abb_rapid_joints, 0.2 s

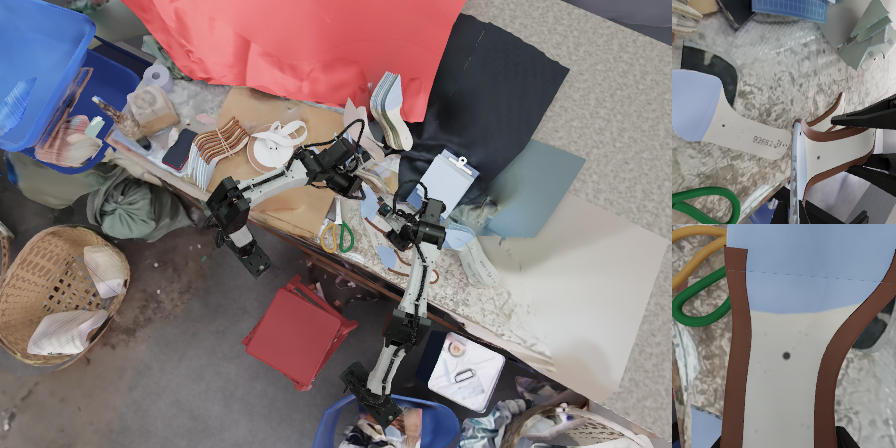R joints 31 136 131 -76 -29 -65, 381 17 124, -13 49 -86, 98 16 -6, 45. L joints -9 95 73 -39 37 -31, 376 150 174, 30 -66 -69, 8 -70 71, 2. Camera 75 -70 1344, 15 17 -97, 74 -67 0
T_ROB_R: MoveAbsJ [31.2,136.3,131.0,-75.6,-29.0,-64.7], vmax, fine, tool0;
T_ROB_R: g_MoveTo 44.8;
T_ROB_L: MoveAbsJ [-8.6,94.9,73.5,-38.6,37.4,-31.2], vmax, fine, tool0;
T_ROB_L: g_MoveTo 2.0;

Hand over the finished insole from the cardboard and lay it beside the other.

T_ROB_R: MoveAbsJ [31.1,136.2,130.8,-75.7,-29.4,-64.7], vmax, fine, tool0;
T_ROB_R: g_MoveTo 0.0;
T_ROB_L: g_MoveTo 33.7;
